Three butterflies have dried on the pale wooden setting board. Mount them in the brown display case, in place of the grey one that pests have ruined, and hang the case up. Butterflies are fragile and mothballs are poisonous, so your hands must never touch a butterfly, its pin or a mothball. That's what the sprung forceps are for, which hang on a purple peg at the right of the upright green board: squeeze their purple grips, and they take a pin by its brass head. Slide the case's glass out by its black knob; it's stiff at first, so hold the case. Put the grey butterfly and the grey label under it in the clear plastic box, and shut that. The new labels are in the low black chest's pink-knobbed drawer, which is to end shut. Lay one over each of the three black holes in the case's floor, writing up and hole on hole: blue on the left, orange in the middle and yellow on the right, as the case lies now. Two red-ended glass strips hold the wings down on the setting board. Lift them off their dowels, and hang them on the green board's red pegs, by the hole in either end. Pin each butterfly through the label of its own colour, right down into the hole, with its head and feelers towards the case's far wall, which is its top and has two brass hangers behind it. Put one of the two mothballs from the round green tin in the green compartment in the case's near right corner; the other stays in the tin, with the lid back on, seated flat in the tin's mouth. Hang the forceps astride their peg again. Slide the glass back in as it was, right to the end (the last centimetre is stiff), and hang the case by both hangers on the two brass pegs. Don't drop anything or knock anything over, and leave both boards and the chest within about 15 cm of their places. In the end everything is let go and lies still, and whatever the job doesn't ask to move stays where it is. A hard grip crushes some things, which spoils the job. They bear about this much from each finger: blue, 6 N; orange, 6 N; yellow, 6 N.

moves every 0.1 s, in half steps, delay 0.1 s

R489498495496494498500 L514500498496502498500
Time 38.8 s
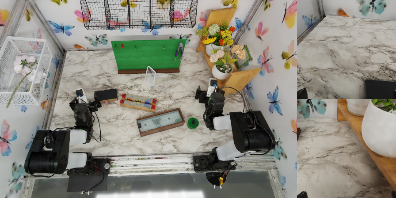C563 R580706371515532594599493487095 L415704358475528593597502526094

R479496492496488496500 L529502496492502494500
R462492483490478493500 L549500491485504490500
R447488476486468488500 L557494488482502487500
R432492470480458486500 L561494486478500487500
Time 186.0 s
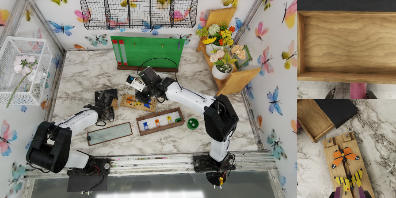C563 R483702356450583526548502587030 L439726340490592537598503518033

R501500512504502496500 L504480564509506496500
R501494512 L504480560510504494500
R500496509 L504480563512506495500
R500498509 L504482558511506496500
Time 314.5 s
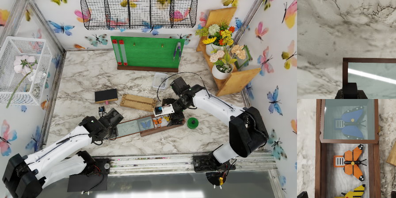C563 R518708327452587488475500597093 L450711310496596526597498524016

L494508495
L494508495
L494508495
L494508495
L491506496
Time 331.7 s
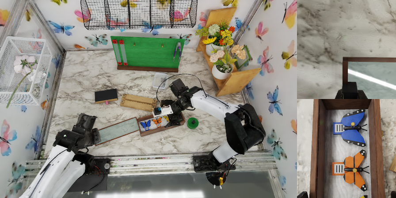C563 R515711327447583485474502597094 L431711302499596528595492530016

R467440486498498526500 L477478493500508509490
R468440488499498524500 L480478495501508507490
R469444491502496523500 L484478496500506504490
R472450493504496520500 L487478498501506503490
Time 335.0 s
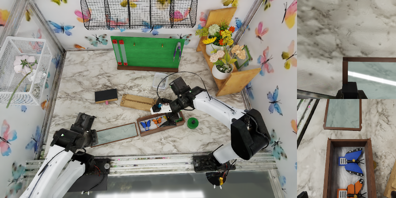C563 R507701324432571482474500596094 L429708301494596526597500524016

L512506513503492504490
L512508513503492504490
L512506513503492504490
L507506513505492503490
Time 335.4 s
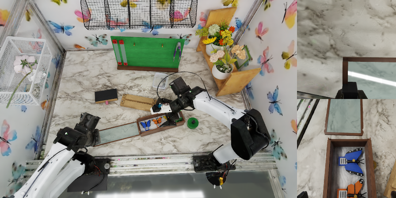C563 R507701324432571482474500596094 L431709302494596526597500524016

L504504511505492503490
L497502510505492503490
L495504506503494504490
L495504506502496505490
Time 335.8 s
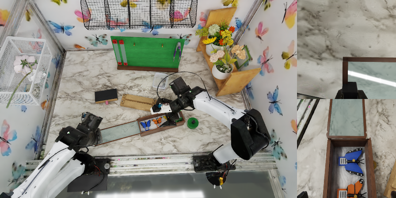C563 R507701324432571482474500596094 L433709302494596527597499526016

L496504504
L496504504
L496504503
L496504500
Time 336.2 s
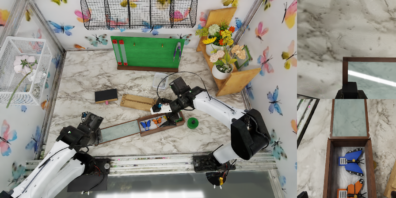C563 R507701324432571482474500596094 L432709303492596528596500527016

L496504498
L497504496
L499504497
L500504496
L500504496
L499504497
hold
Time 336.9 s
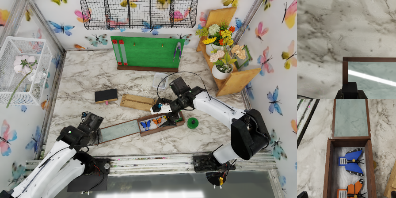C563 R507701324432571482474500596094 L432709303491596528596501527016

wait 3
L499500497
L500500496
L501500494
L499500493
L498498495
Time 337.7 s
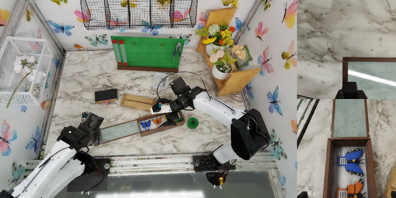C563 R507701324432571482474500596094 L432709303491596527596501527016

L496498494
L496498494
L496498494
L498500495
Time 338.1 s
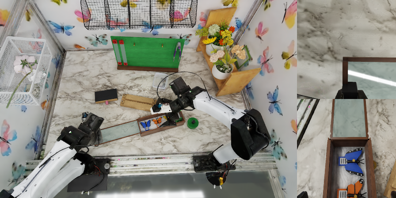C563 R507701324432571482474500596094 L432709302491596526596502527016

hold
hold
hold
hold
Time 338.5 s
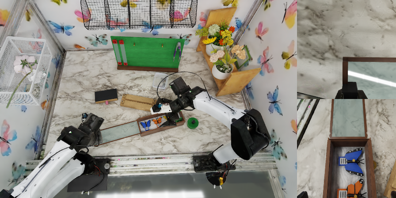C563 R507701324432571482474500596094 L432709302491596526596502527016

hold
L499502502
L499504502
L501506503
L502508501
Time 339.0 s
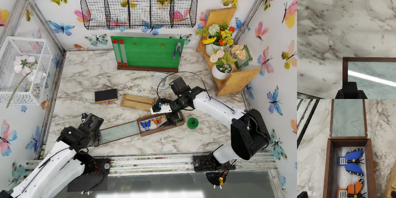C563 R507701324432571482474500596094 L432710302491596527596502527016

L503504504
L504502506
L504502506
L504502506
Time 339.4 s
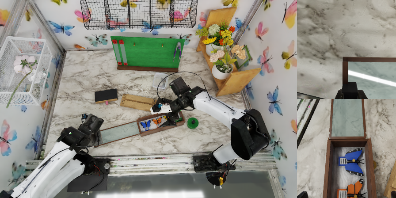C563 R507701324432571482474500596094 L432710301491596526596502527016

L507500508
L510500507
L513500506
L513500506
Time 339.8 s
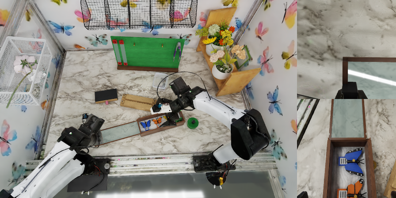C563 R507701324432571482474500596094 L433710302491596527596501527016

L514500507
L514498507
L513498506
L512496504
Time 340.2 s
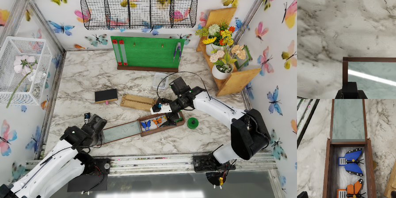C563 R507701324432571482474500596094 L435711303492596528596501527016

L507494504
L505494503
L501494503
L501494503
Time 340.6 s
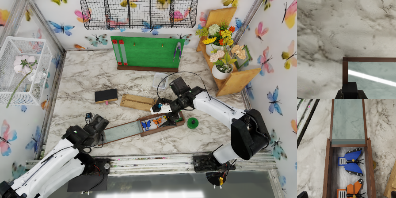C563 R507701324432571482474500596094 L436711303492596528596500527016

L501494503
L501494503
L499494502
L499494502
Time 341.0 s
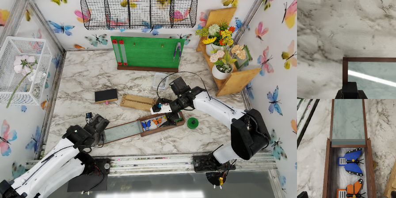C563 R507701324432571482474500596094 L436711303492596527596501527016

L497494501
L497496501
hold
hold
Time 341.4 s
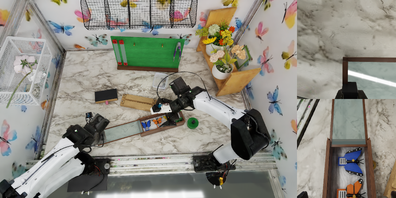C563 R507701324432571482474500596094 L436710303491596527596501527016

hold
R508504502501500494500 L515498505
R513510504501500489500 L527498509501502498490
R524516505504500484500 L543500513500500496490
R530520508504498479500 L553502515501498494490
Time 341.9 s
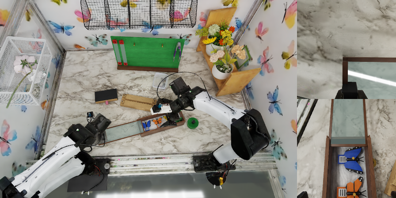C563 R509702324435573482474500596094 L438710304490596527597503526016

R533522510504498478500 L556504517501496494490
R531520513504498478500 L552502517501494494490
R527516513505498480500 L544502515502494492490
R524512514506498483500 L537504512502494492490
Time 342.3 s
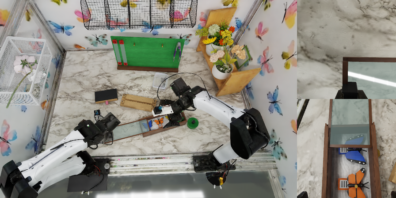C563 R514706325443581483473501596094 L446710306490596526597503525016

R521510513505498485500 L528506507501494494490
R518510513504500487500 L526504506501496494490
R516508513504500487500 L523502507500496496490
R517508515504500488500 L518502504502496496490
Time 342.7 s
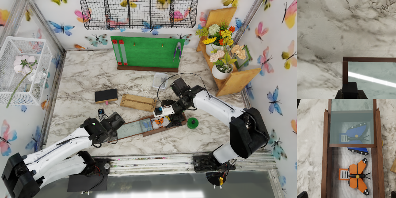C563 R516708325448584485473501596094 L449710307491596526597502526016

R518508513504498488500 L512502504
R513506513503498490500 L508502502
R508500511504498493500 L505502503
R503498508 L505502503
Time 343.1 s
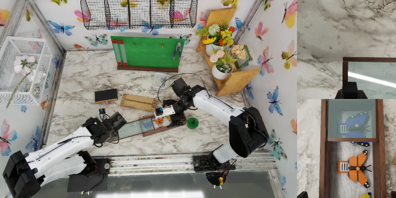C563 R519709326453587486473501596094 L449710307491596526597502526016

R501496507 L505502503
R499494506 L505502503
R499494506 L504502502
R497494505 L504502502
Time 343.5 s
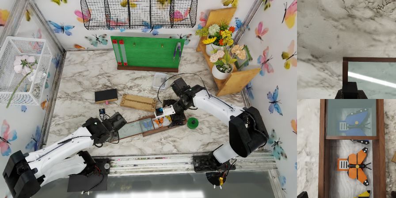C563 R519709326453587486473501596094 L450710307491596526596502527016

R498498504
hold
hold
hold
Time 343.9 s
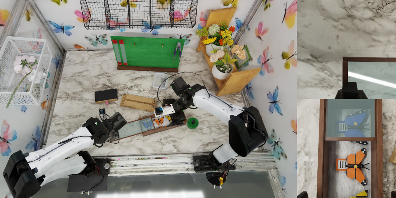C563 R519709327454587486472501596094 L450711307491596526596501527016

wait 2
R504506504
R510514507501502503500
R512524508
R509534504
R504542496
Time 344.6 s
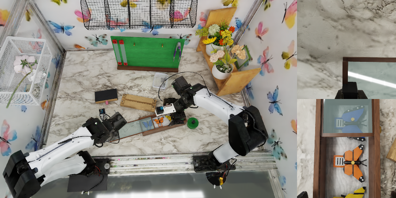C563 R520710329453587487474500596094 L450711307492596527596501527016

R501544494
R500532496
R498528499
R499526497
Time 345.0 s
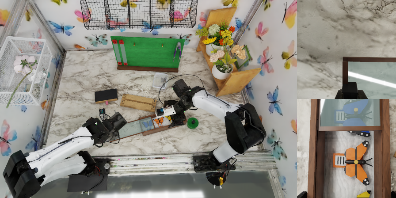C563 R521715328453588487473500596094 L450711307492596527596501527016

R500528496
R501526494
R500524496
R500526496
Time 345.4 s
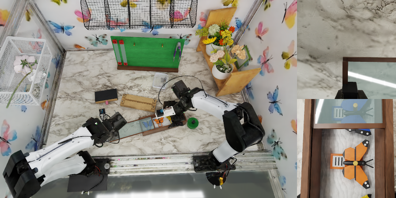C563 R520718329453587487473500596094 L450711307492596527596501527016

R501526494
R502522492
R502514492
R501510494
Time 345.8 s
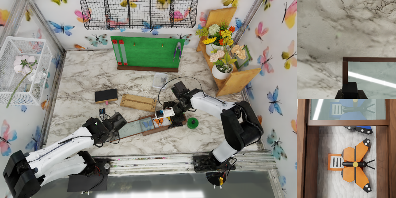C563 R520720329453587487473500596094 L450711307492596527596501527016

R502510492
R502510492
R503510490
R502508492
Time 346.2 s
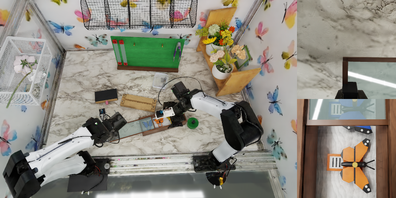C563 R521721328453587487473500596094 L450711307492596527596501527016

R500504496
hold
hold
hold
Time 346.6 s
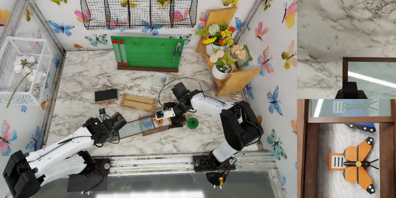C563 R521721328453587487473500596094 L450711307492596527596501527016

hold
R501500498500500500481
R501500498500500500481
R501502498500500500489
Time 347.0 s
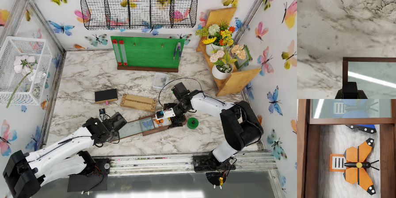C563 R521721328452587487473500596084 L450711307492596527596500527016

R500506500500500500492
R500506500500500500492 L512500504
R500506500500500500492 L523500507
R500506500 L543500513498500499490
R500506500 L558498518
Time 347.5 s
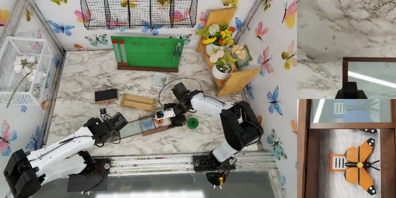C563 R521721328452587487473500596084 L454711309492596527596500527016

R501506498 L566498520496500498490
R501506498 L572498518
R501506498 L570500517495500497490
R501506498 L570500517
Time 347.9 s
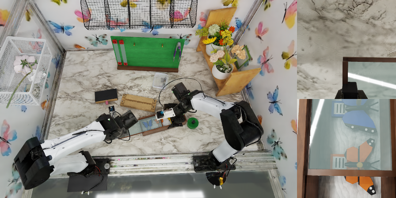C563 R521721328452587487473500596084 L464711312492596527597500526016

R501506498 L563500516495498497514
R501506498 L559500512
R501506498 L553500511
R501506498 L548500511497498501491
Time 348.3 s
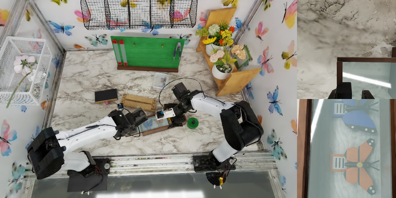C563 R521721328452587487473500596084 L472711314494596526597499525028

R501506498 L548500511497498501491
R503506499 L550502512498498499494
R503506499 L550502512
R501506498 L553504511496498498500
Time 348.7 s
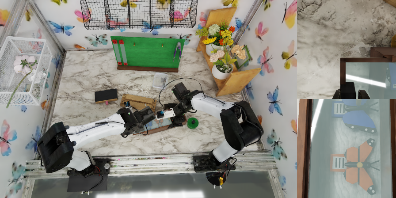C563 R521721328452587487473500596084 L480711317496596527597497525020

R501506498 L556502513497500496500
R501506498 L556502513499500493500
R503506499 L555502512501500489500
R503506499 L552502513502500487500
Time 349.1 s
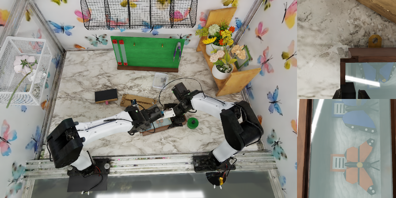C563 R521721328452586487473500596084 L488710319499596528597494525020

R501506498 L547502513502500487500
R501506498 L555500514501500485500
R501506498 L560500514502500483500
R503504499 L552500513501500485500
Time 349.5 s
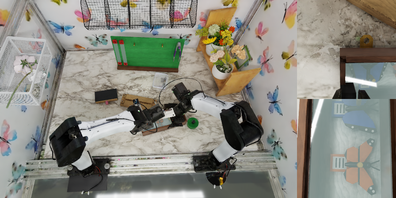C563 R521721328452586487473500596084 L490710320500596529597493525020

R503506499 L555498514502502483500
R503506499 L562498515503502481500
R503506499 L565498517503502481500
R503506499 L563498516504502479500
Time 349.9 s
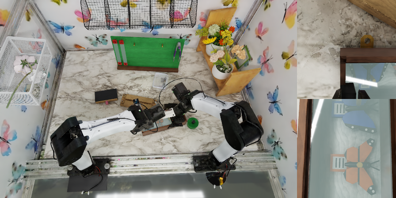C563 R521721328452586487473500596084 L490710320499596528597494525020

R503506499 L563498516504502479500
R503506499 L563498516504502478500
R503504499 L563498516504502478500
R503506499 L563498516504502478500
